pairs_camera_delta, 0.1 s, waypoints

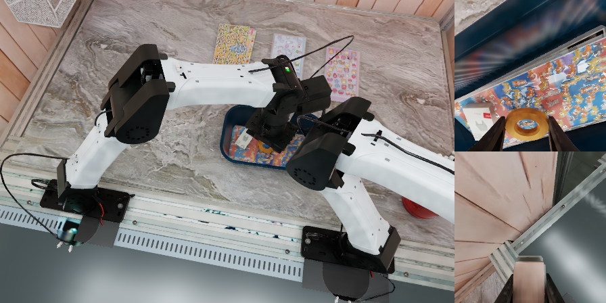R 447 251 450, 49 68 54, -76 64 -10, 30. L 101 -24 767, 2 36 93, 81 53 -23, 45. Camera 725, 0 -42 -91

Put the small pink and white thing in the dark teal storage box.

R: position x=+0 y=-27 z=-5 rotation rx=-0.4 ry=-3.8 rz=-6.6 grip=-5 | L: position x=+3 y=+3 z=+7 rotation rx=+0.2 ry=+0.9 rz=-0.6 grip=-6
